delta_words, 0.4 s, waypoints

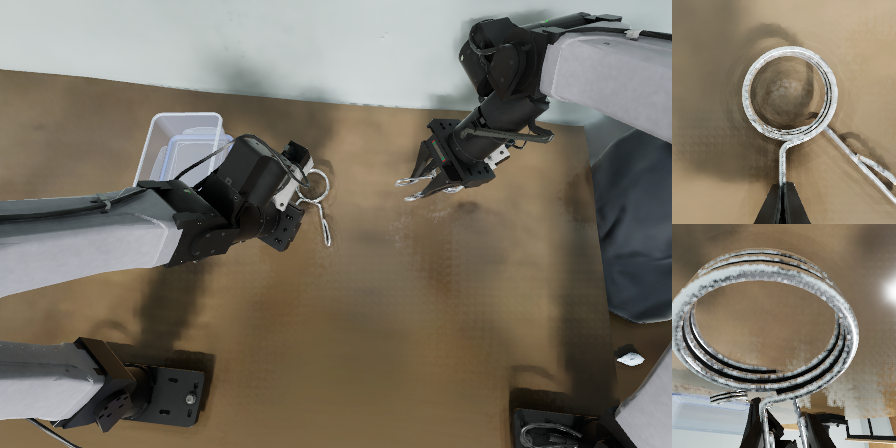R 110 489 273, -50 86 -13, 38 8 -92, 26. L -106 539 250, 25 86 44, 84 2 -54, 4. Camera 565, -5 92 39, 100 5 0

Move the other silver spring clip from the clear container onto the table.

R right 0 tipaway 0 close 26 L right 1 down 1 near 2 tipright 1 close 4
